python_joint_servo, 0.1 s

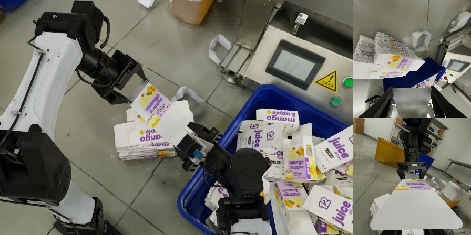R joints 41 95 49 46 -44 -25, 270 163 251, 10 99 1, 90 -10 41, 32. L joints 33 92 89 -80 32 -49, 304 307 212, 37 -39 -84, 90 -9 43, 63. Camera 59 -5 802, 37 28 -89, 61 -79 0
right.servo_j([0.713, 1.653, 0.861, 0.804, -0.760, -0.428])
right.gripper.move(0.032)
left.servo_j([0.568, 1.609, 1.550, -1.396, 0.563, -0.862])
left.gripper.move(0.063)

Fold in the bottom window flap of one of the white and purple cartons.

right.servo_j([0.667, 1.593, 0.800, 0.809, -0.806, -0.427])
right.gripper.move(0.031)
left.servo_j([0.568, 1.609, 1.550, -1.396, 0.565, -0.862])
left.gripper.move(0.060)
